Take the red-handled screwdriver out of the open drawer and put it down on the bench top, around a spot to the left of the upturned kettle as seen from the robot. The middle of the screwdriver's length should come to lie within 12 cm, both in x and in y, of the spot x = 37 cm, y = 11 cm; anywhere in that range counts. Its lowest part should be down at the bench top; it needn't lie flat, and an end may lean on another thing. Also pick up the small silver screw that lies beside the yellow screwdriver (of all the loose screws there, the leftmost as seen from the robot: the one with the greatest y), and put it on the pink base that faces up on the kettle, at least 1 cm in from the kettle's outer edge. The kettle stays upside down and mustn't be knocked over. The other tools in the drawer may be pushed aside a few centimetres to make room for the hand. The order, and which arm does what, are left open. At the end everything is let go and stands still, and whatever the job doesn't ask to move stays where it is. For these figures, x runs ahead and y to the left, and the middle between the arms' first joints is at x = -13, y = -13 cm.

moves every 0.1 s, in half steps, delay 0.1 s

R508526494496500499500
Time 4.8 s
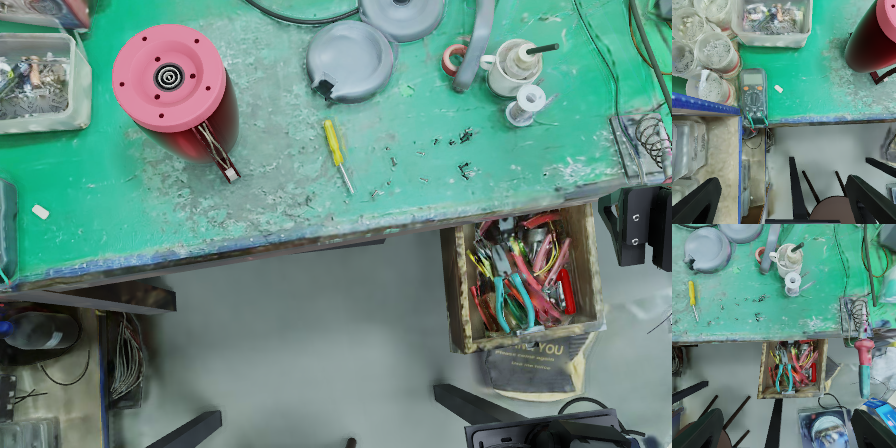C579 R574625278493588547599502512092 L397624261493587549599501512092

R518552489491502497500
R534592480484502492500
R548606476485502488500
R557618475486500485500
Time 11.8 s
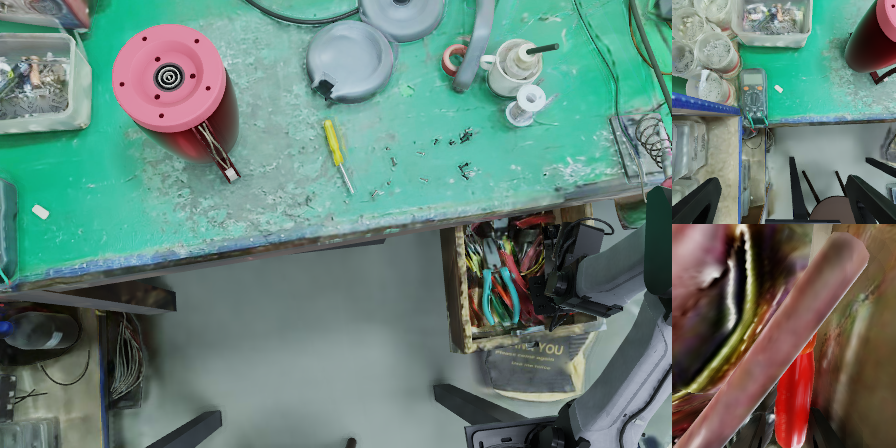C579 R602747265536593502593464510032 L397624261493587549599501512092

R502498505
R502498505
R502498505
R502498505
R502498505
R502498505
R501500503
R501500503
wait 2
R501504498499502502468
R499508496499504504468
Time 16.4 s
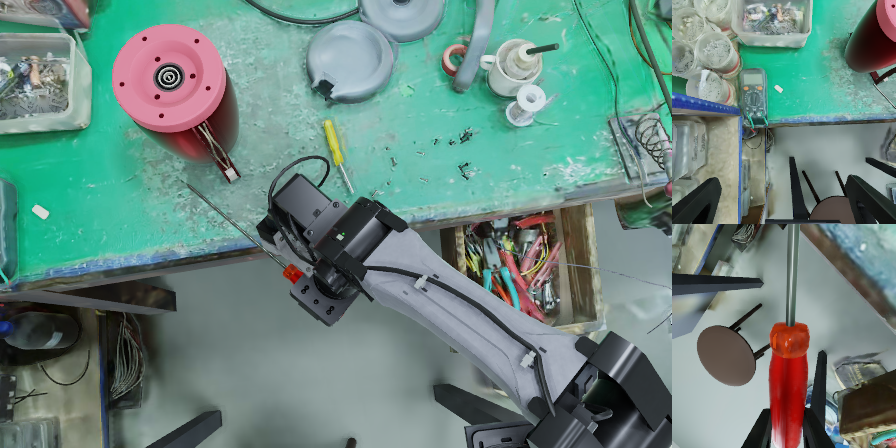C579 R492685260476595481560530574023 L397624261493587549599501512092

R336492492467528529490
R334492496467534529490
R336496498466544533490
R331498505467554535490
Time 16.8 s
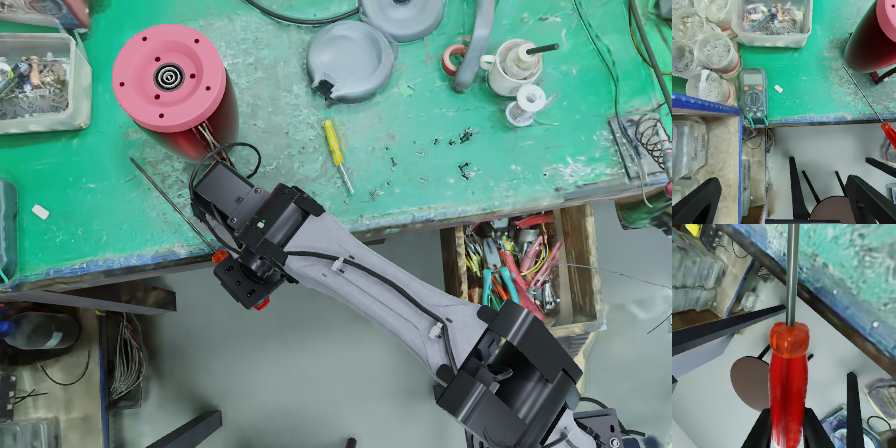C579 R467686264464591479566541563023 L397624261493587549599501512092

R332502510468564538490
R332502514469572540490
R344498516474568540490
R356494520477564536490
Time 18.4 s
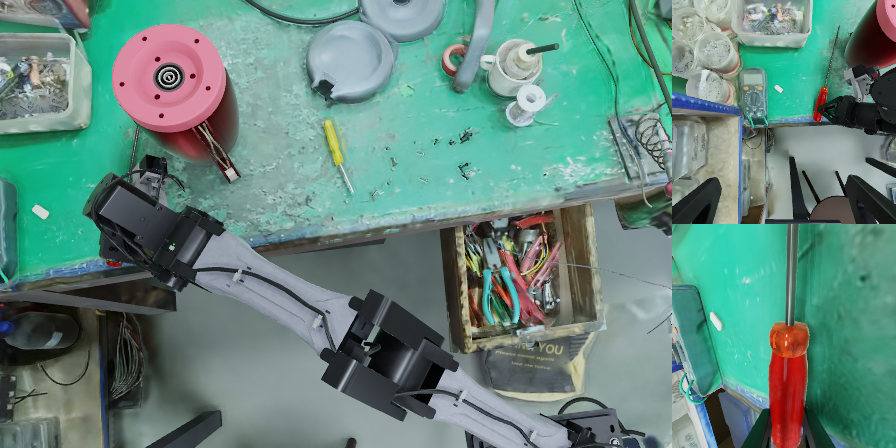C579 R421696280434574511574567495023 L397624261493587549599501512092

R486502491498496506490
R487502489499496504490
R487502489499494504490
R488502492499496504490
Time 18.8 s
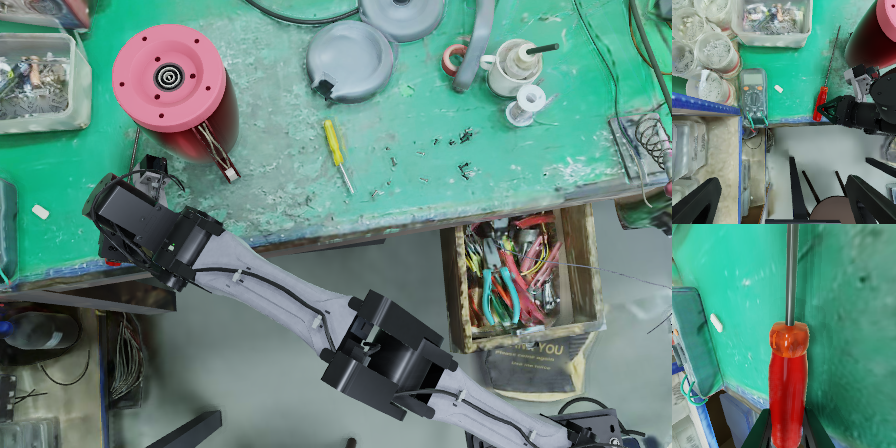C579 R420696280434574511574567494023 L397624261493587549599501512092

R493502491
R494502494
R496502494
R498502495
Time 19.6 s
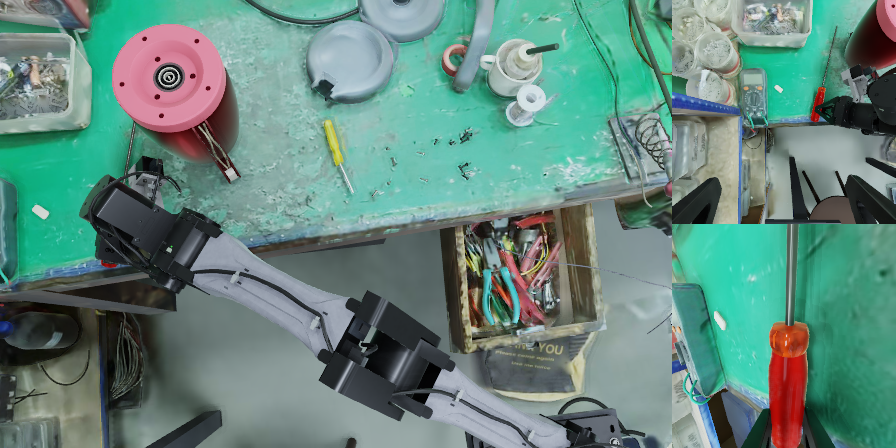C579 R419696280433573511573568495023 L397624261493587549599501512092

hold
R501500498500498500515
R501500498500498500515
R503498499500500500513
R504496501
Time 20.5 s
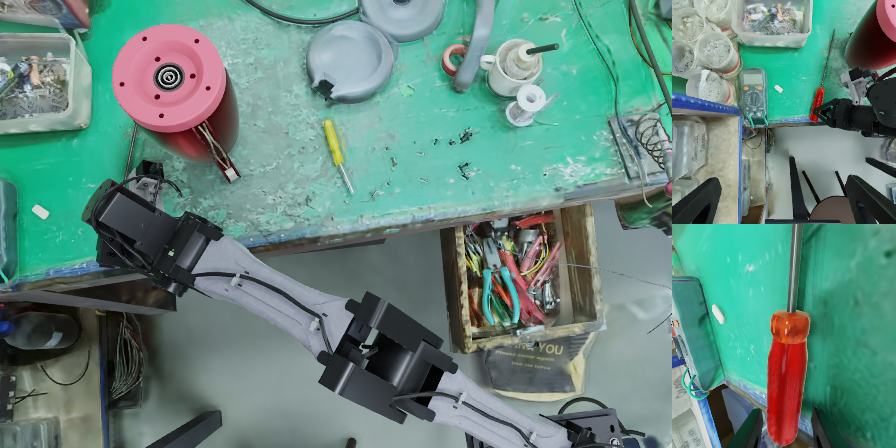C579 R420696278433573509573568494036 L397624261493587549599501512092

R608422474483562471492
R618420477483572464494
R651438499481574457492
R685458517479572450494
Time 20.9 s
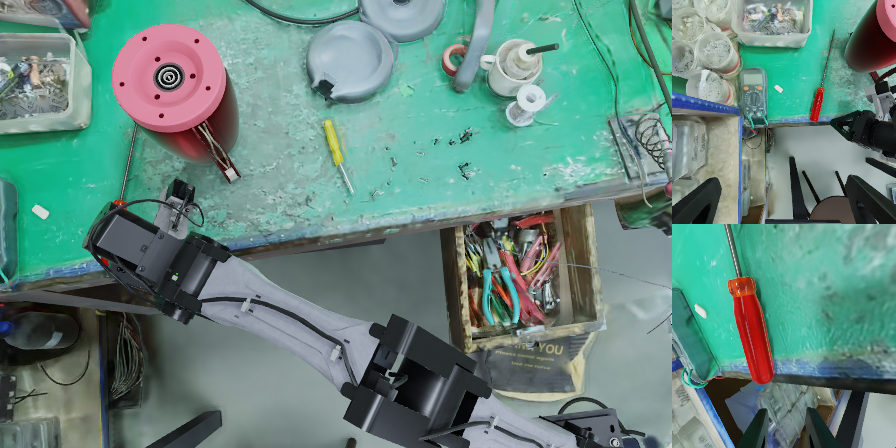C579 R431689271444582514577557472027 L397624261493587549599501512092

R712482537478560448495
R728488557480550449500
R728490574483536452500
R722488574486522455500
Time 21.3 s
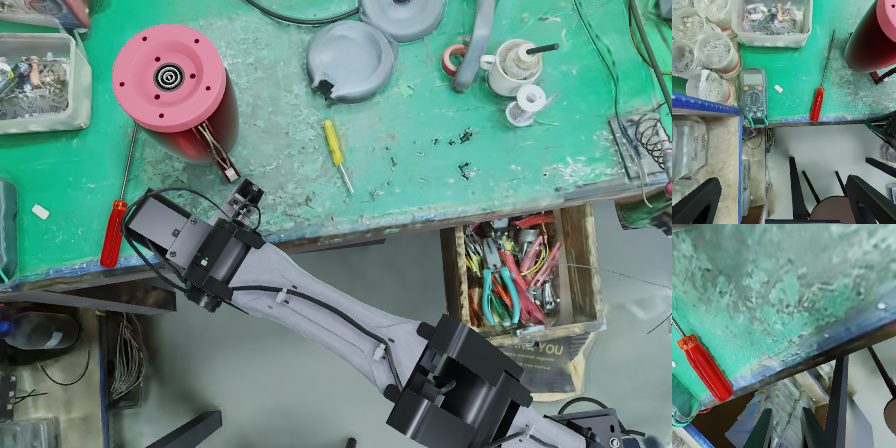C579 R454688275465592515576538446021 L397624261493587549599501512092

R712486565487510459500
R708488553487500459500
R704486547484496461500
R701484544481494462500
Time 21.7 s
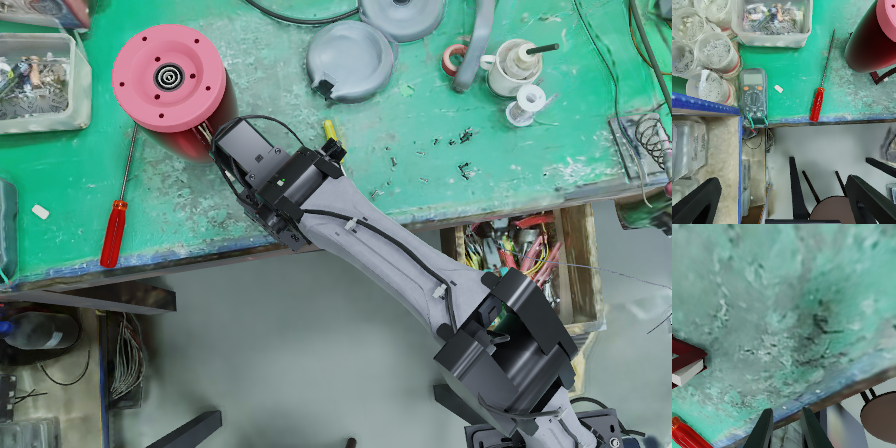C579 R480691291480597511574523437021 L397624261493587549599501512092

R688484533481492464495
R674484524480490466495
R635482506483490469500
R605482496486490472500
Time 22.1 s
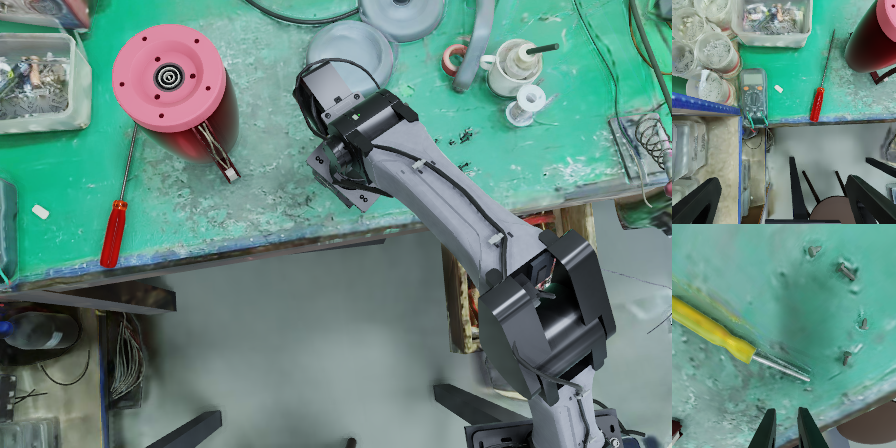C579 R503692301489599505575512435017 L397624261493587549599501512092

R575488484488492475500
R559492476489492477500
R551492475490496480500
R549492475490496480500
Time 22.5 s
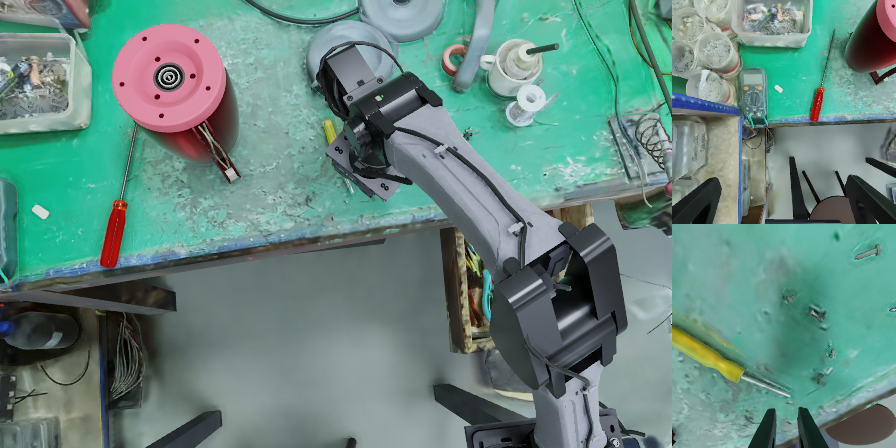C579 R509691303491600504577509437017 L397624261493587549599501512092

R549492475490498480500
R549492475490498480500
R544492477489500482500
R534492480492500487500
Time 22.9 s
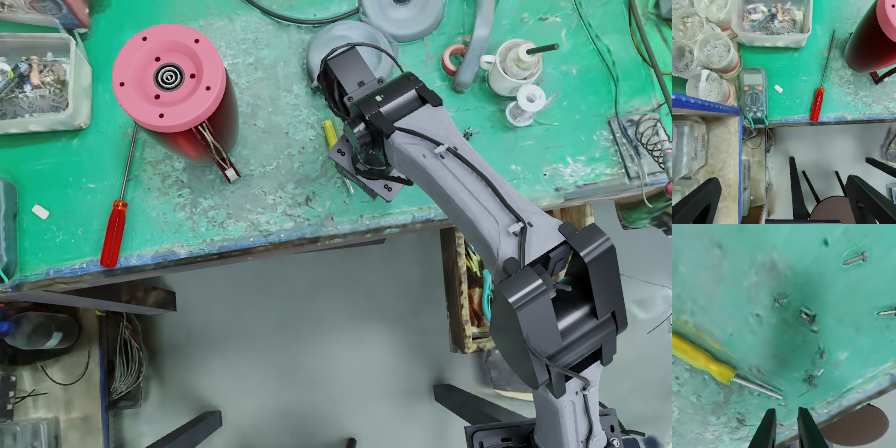C579 R511691302495600503579506439017 L397624261493587549599501512092

R525492483493502491500
R515492488495502496500
R505492491
R501492496
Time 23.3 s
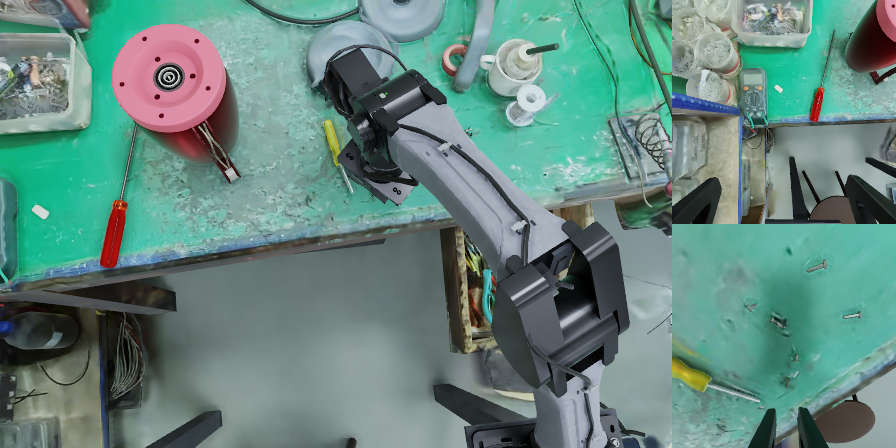C579 R514691300501600499579499438017 L397624261493587549599501512092

R497492501
R495492502
R497492503
R497492503
R497494503
R495494502
R495494502
R495494502
R495494502
R497516503
R498540506
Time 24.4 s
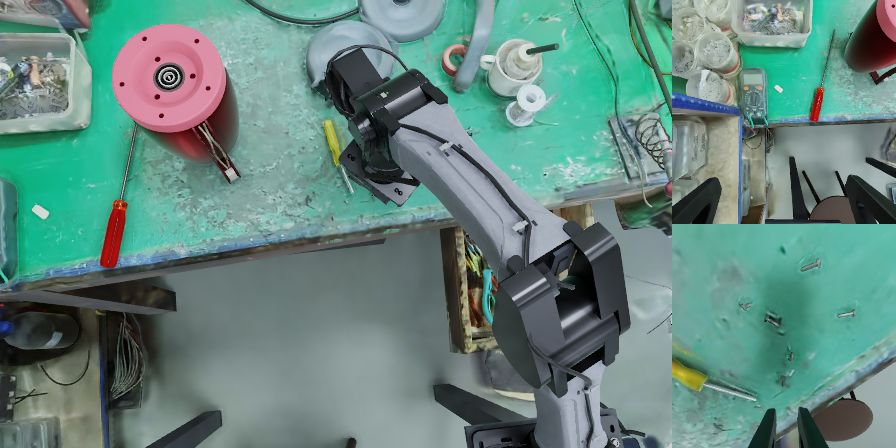C579 R515690300501600499579499438017 L397624261493587549599501512092

R498550506
R499556504
R499554504
R497556503
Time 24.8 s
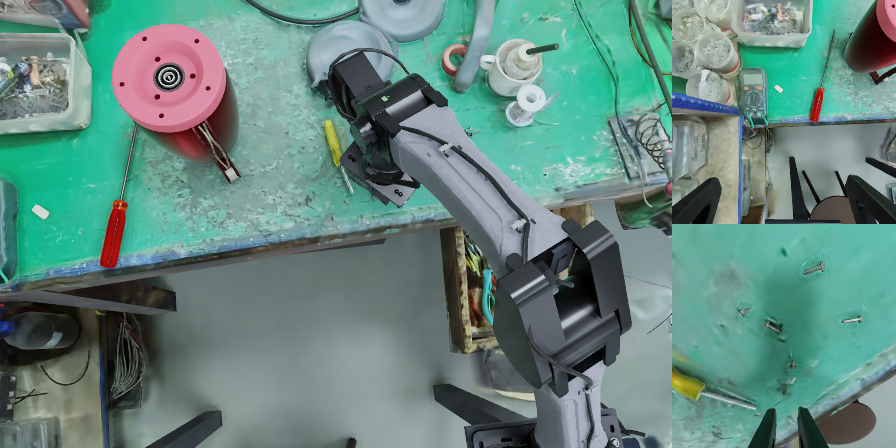C579 R515693300500600500578500438017 L397624261493587549599501512092

R497550501
R498546499
R499544497
R501542496
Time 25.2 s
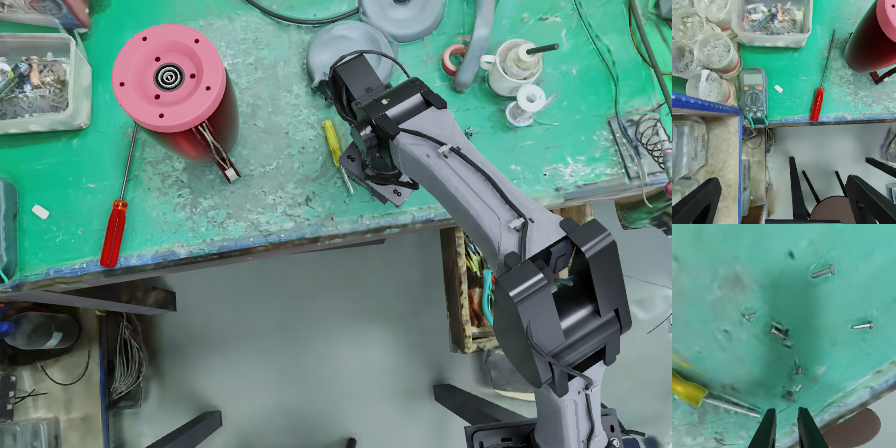C579 R515694301499600502578502438017 L397624261493587549599501512092

R502542494
R502540494
R502534494
R501526496
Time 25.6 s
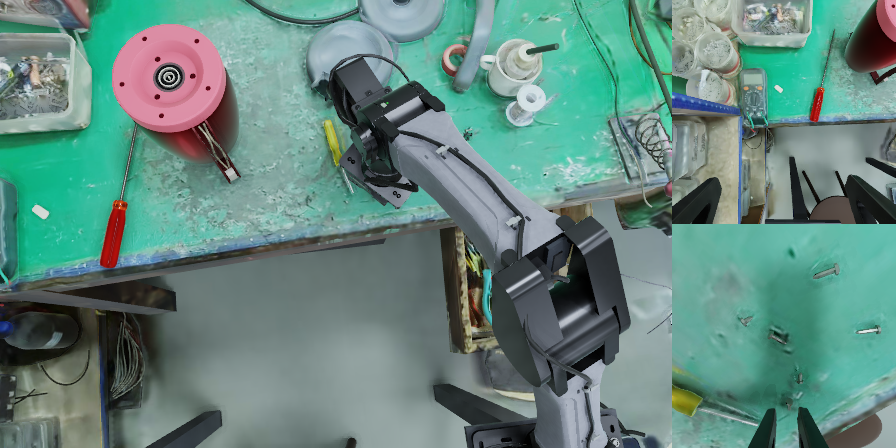C579 R515697301499600501578501438017 L397624261493587549599501512092

R501514496
hold
hold
hold
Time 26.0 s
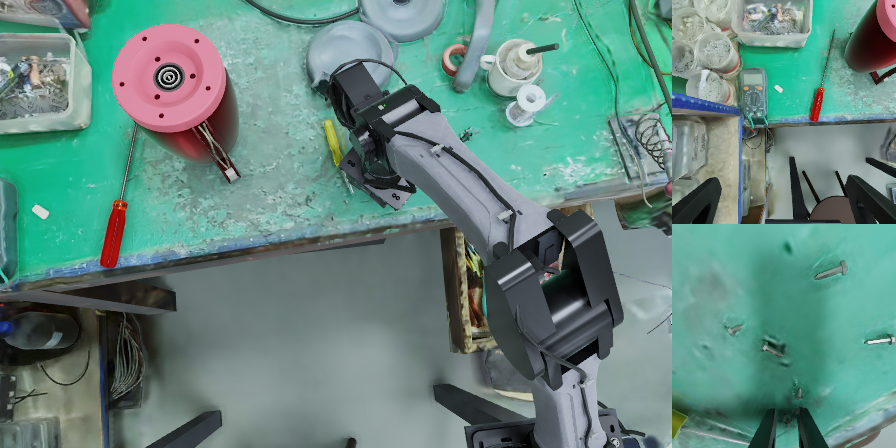C579 R515699301500600500578500438017 L397624261493587549599501512092

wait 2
R501498498500498500495
R501498498500498500495
R501498498500498500495
R498498499500500500495
R498498499500500500495
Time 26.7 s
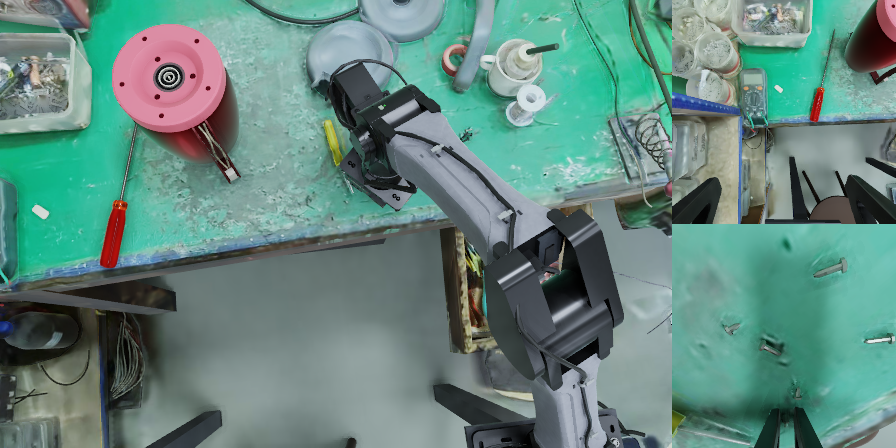C579 R515699300500600499578499438010 L397624261493587549599501512092

R497498501502500501495
R497498501502500501495
R497498501
R497498501
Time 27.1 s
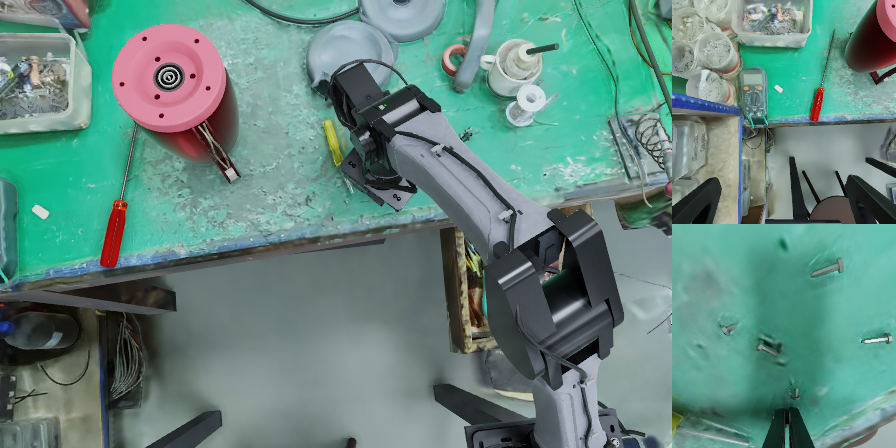C579 R515699300500600499578499438004 L397624261493587549599501512092

R497498501502500501509
R492474504504496501500
R488450504506494500500
R473414512516482501500
R457378519527470503500
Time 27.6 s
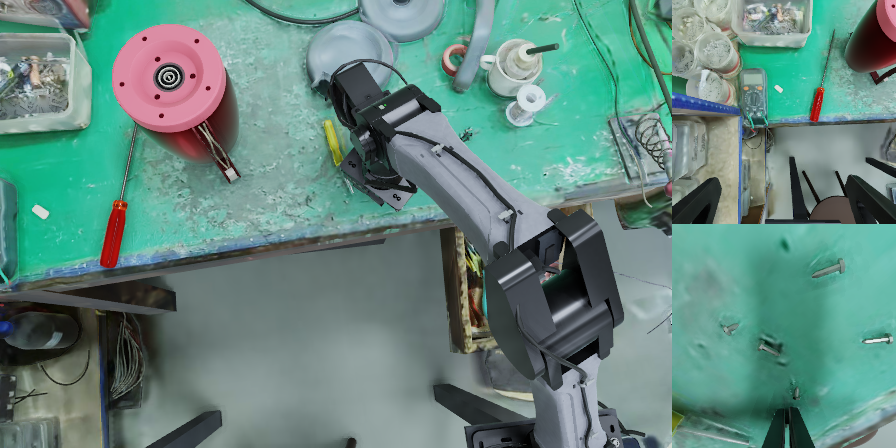C579 R515699301500600500579500439005 L397624261493587549599501512092

R442340522537456502500
R437310523547448499500
R438296525553444499500
R445298525554442497500
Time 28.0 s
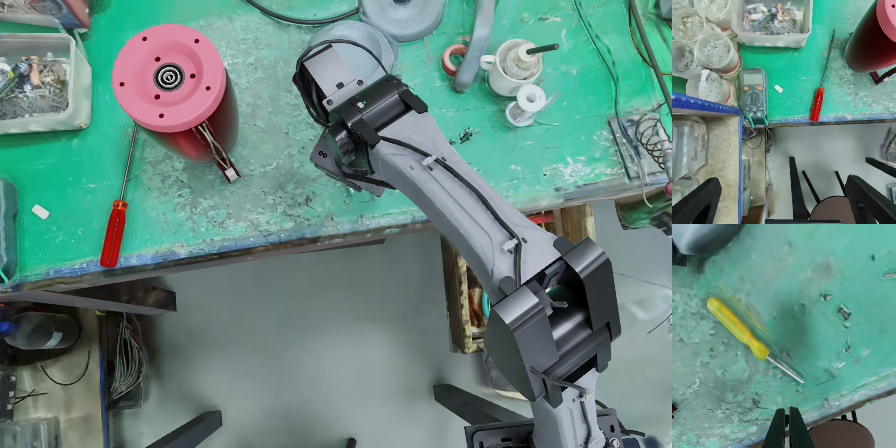C579 R503682305493599515589513457005 L397624261493587549599501512092

R447314526555440494500
R446326528555440494500
R441354530558438492500
R433380534558438492500
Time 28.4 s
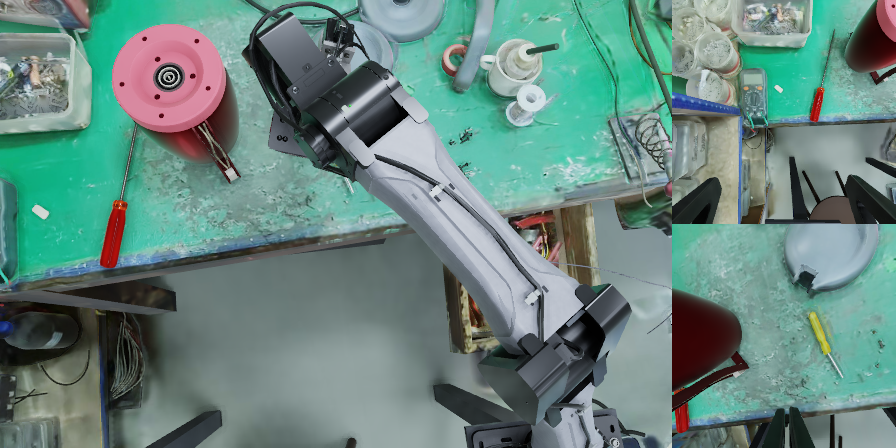C579 R490657309481591537597524491005 L397624261493587549599501512092

R426418544560438493500
R410428558564436499500
R397446570568436505500
R390462572568436506500
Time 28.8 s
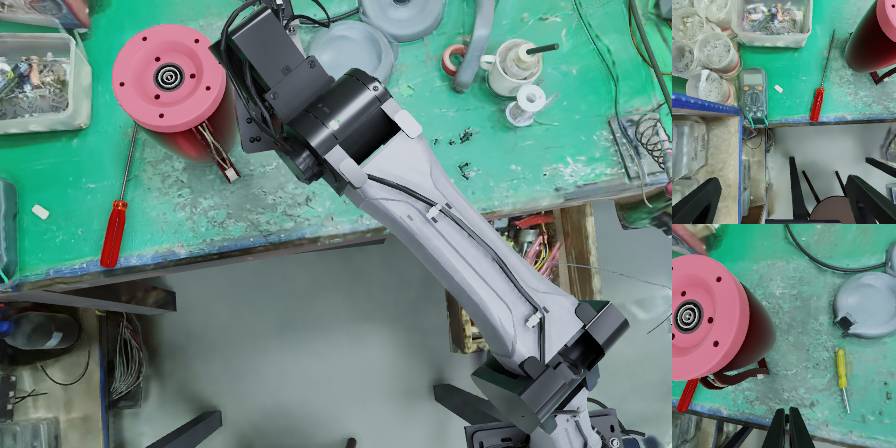C579 R480648313469582548594519527005 L397624261493587549599501512092

R383478570567434508500
R373476568566432512500
R384474560559440514500
R398472550550448513500
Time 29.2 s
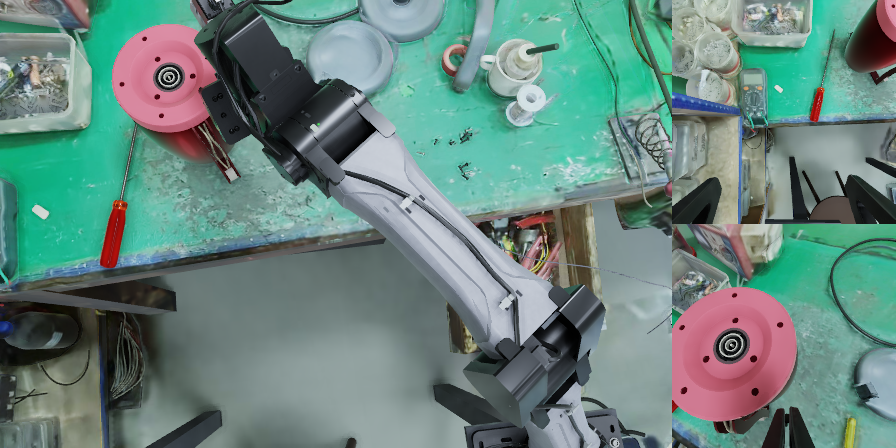C579 R467649322453569555581509558005 L397624261493587549599501512092

R429464533538466513500
R446458522527476514500
R456462510518484515500
R461464508514486515500
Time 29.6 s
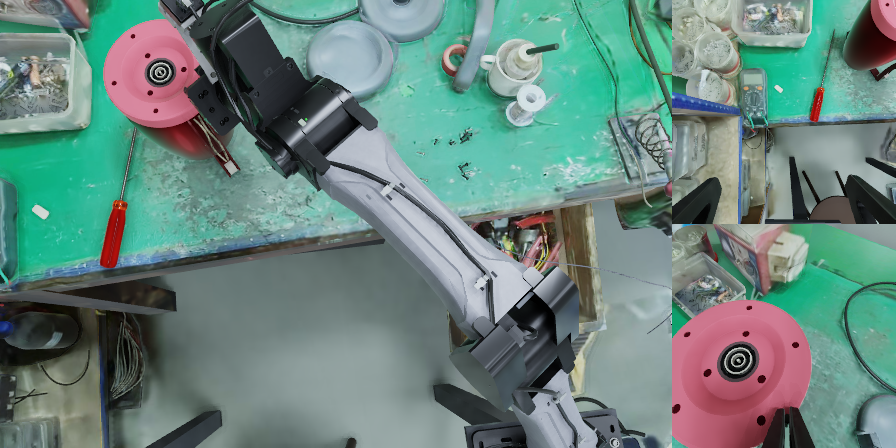C579 R462650326446562556572500569005 L397624261493587549599501512092

R462464506512488515500
R464464507512490515500
R468466506510492514500
R477470505509496511500
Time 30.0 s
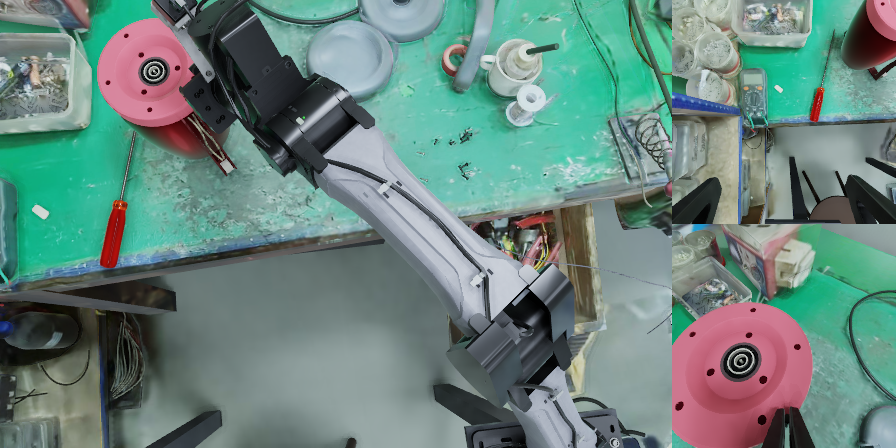C579 R459649327442559555569501572005 L397624261493587549599501512092

R489476502506498506500
R501486504
R508496507
R509502505
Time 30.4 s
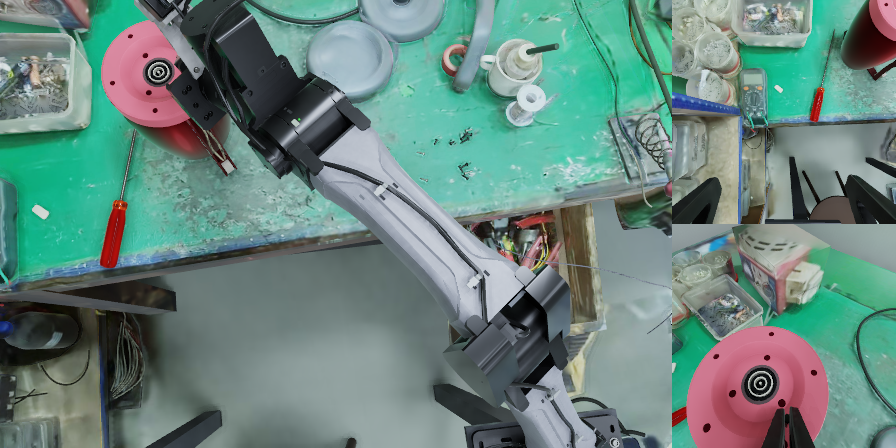C579 R456645327437554555567502574005 L397624261493587549599501512092

R509506505
R509508503
R509508503
R508508503
R506508500
R504508499
R504508499
R506508500
R495522509
R482534515497504497500
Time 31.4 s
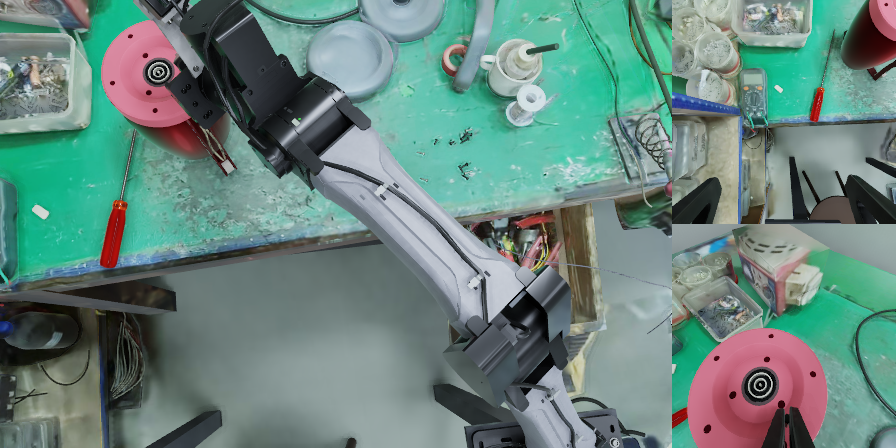C579 R456645327437554556567502574005 L397624261493587549599501512092

R478540516
R483540513497504497500
R490530503
R492514499
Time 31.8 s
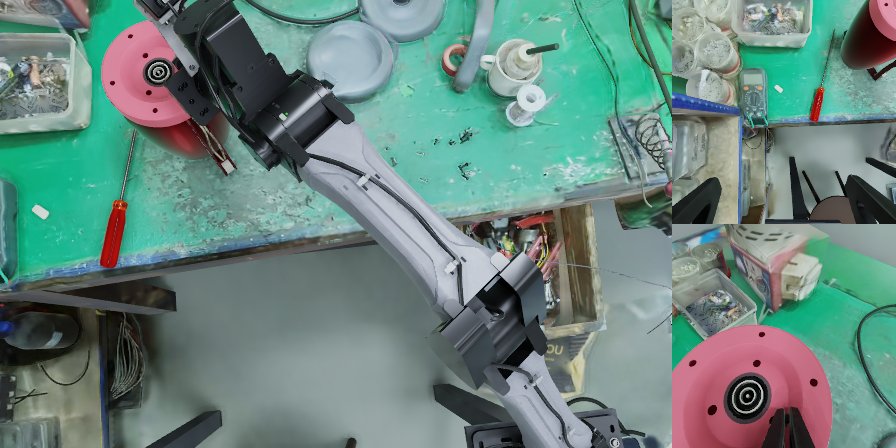C579 R453652330439556556568501573005 L397624261493587549599501512092

R495510496
R496510499
R495510496500502500514
R495510496499502502509
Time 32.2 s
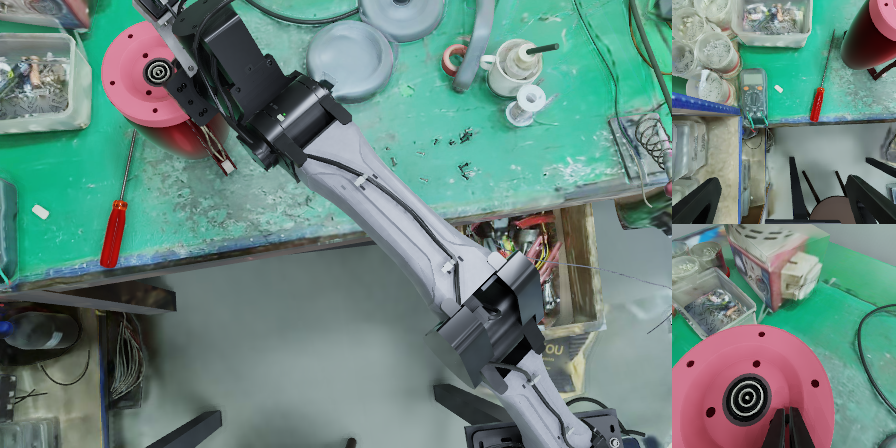C579 R453652330439556556568500573007 L397624261493587549599501512092

R497510497
R502512501
R502510501
R505508498
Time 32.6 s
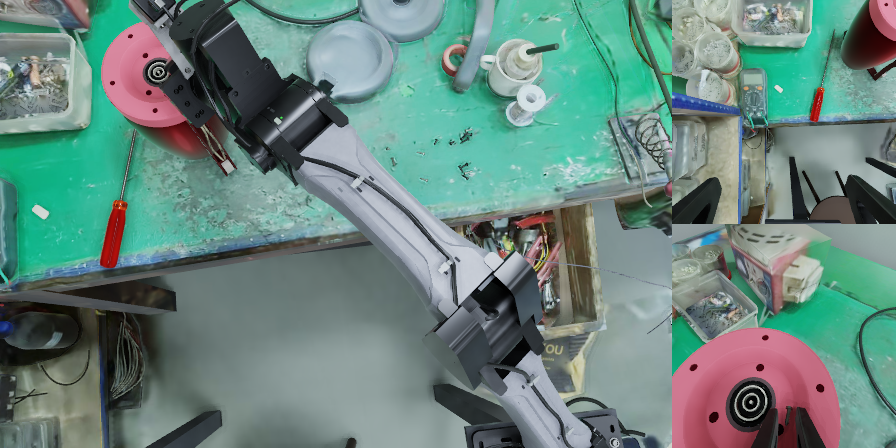C579 R452652330438554557568500573014 L397624261493587549599501512092

R512492489
R519474483495502496500
R531460472495502496504
R543444462495502496500
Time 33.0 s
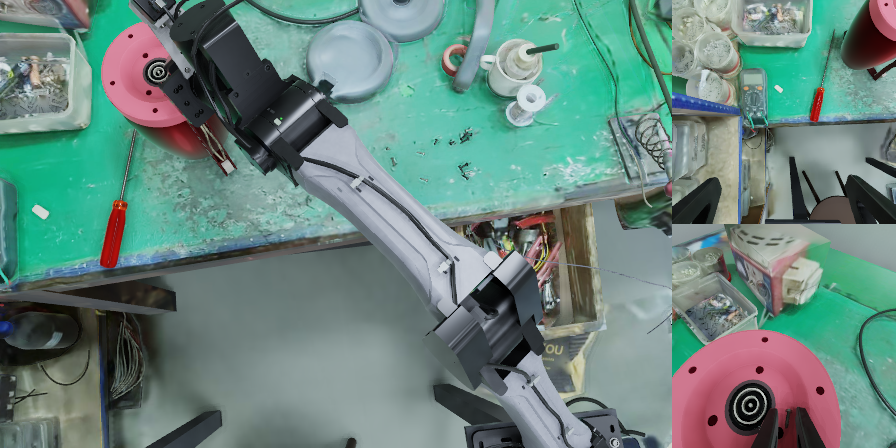C579 R452652330438554558568500573015 L397624261493587549599501512092

R556432447495500496511
R563420441498500499509
R551412450503500503509
R540410459506500506500
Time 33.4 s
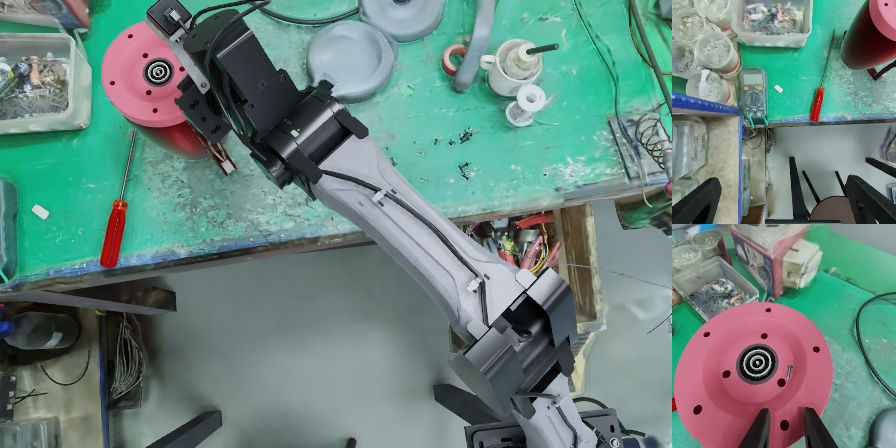C579 R459650323441560555569501573026 L397624261493587549599501512092

R522416478507500509500
R513432486507498509500
R507442492506498508500
R507444492506498508500
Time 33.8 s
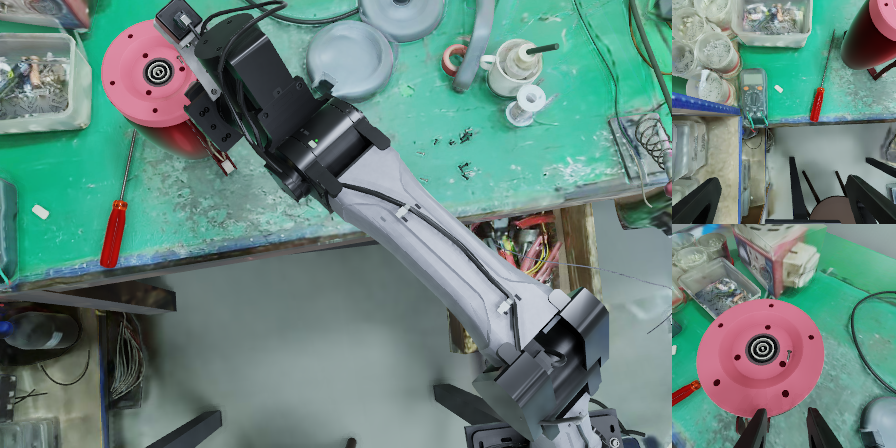C579 R462647320442560555569500573030 L397624261493587549599501512092

R507440492506498508500
R507440492506498508500
R506442494506498508500
R503450497506498508500
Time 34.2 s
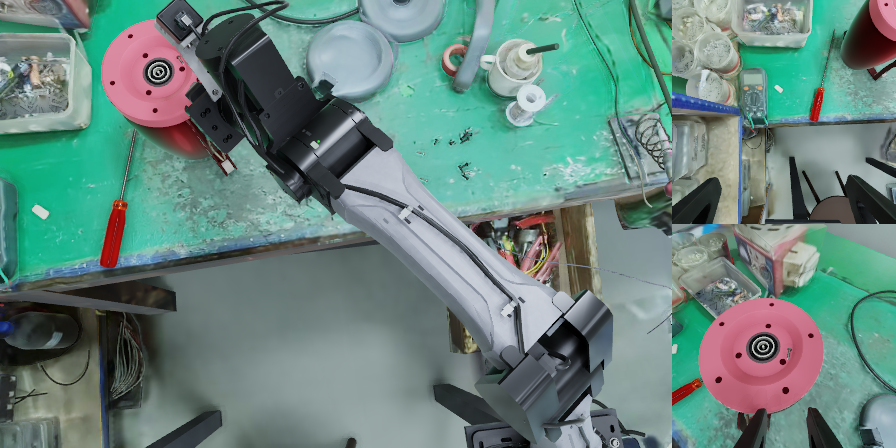C579 R463645319441559555569500573030 L397624261493587549599501512092

R500466500504498506500
R497482501
R497494503
hold
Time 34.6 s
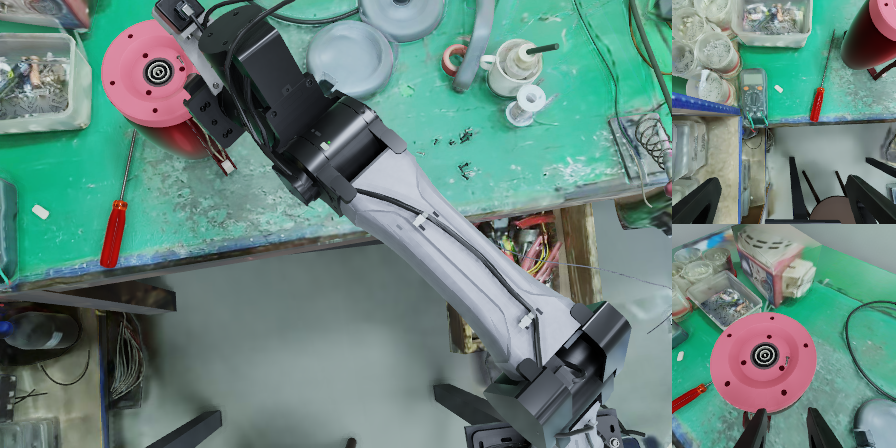C579 R463639319440556557569500572030 L397624261493587549599501512092

R497504501
R496508499
R496508499
R496508499
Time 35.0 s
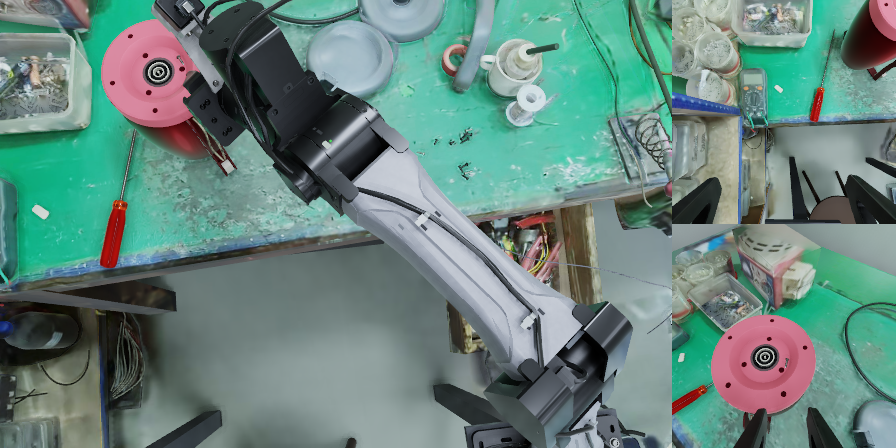C579 R463638319440556557569500573030 L397624261493587549599501512092

R498508499
R498508499
R497508501
R497508501
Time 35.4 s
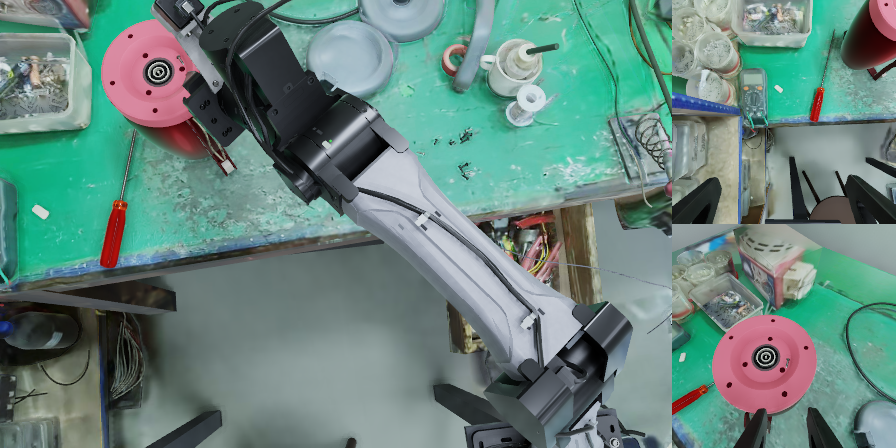C579 R463638319439556557569501573030 L397624261493587549599501512092

R497508501
R498508499
R498508499
R497508501
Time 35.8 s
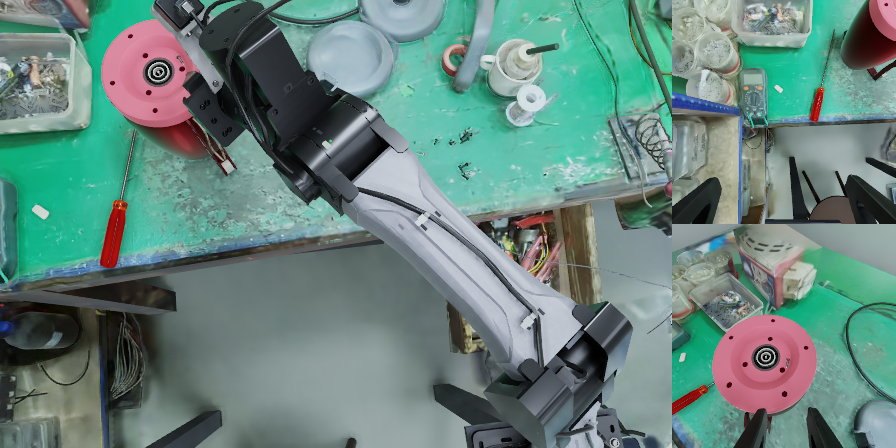C579 R463638319439556557569501573030 L397624261493587549599501512092

R497508501
R498506499
R498506499
R498506499
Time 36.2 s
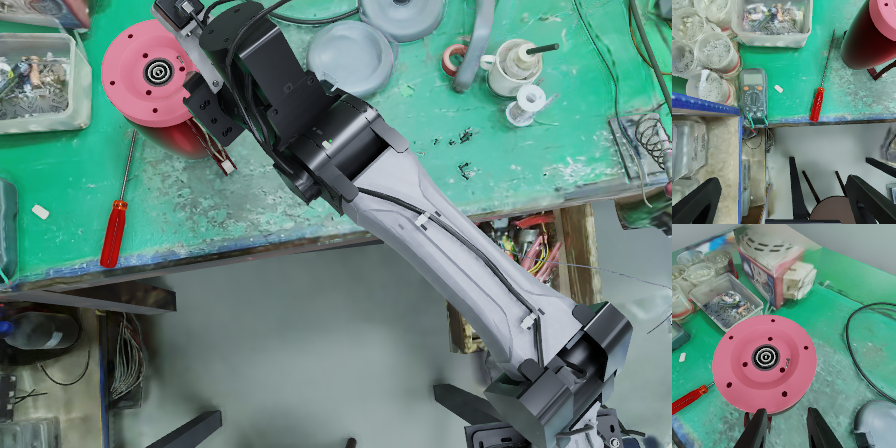C579 R463638319439556557569501573030 L397624261493587549599501512092

R498506499
R497506501
done
